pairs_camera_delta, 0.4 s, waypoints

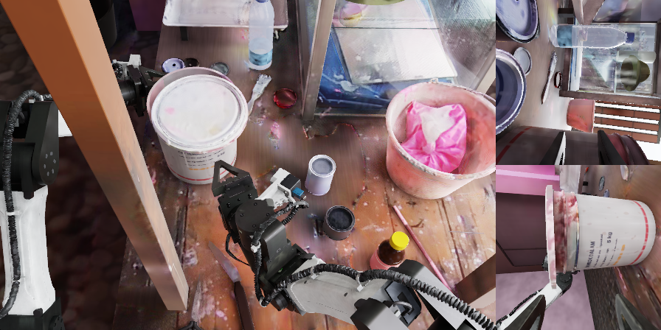R -43 25 814, -39 -66 65, 14 65 74, 68. L -174 -184 1007, 89 -28 35, 11 -62 -78, 31. Camera 865, 0 -54 -84

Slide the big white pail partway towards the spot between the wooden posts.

R: position x=+2 y=-22 z=-17 rotation rx=+4.1 ry=-3.7 rz=+4.9 grip=+1 | L: position x=+13 y=-1 z=+4 rotation rx=+1.6 ry=+2.7 rz=+2.0 grip=-1
